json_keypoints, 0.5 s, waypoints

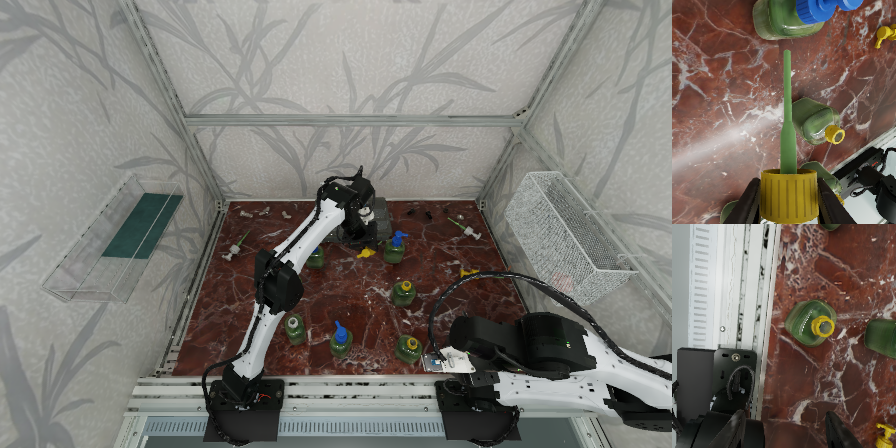R 45 -194 217, 16 27 -95, 97 13 20, 47. L 356 -39 194, -6 -47 -88, -20 -86 47, 32. Camera -115 56 886, 64 1 -77, 1 -100 -1
{"right": {"points": [25.1, -225.4, 331.0, 11.9, -197.8, 210.1, 77.4, -189.2, 223.7]}, "left": {"points": [363.2, 17.5, 299.3, 350.3, -61.2, 205.9, 361.0, -16.6, 181.3]}}

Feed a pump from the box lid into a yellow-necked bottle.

{"right": {"points": [47.8, -234.9, 339.0, 32.4, -212.4, 217.4, 95.0, -194.1, 231.2]}, "left": {"points": [308.9, 2.9, 327.2, 284.5, -61.6, 228.5, 282.7, -43.9, 219.4]}}
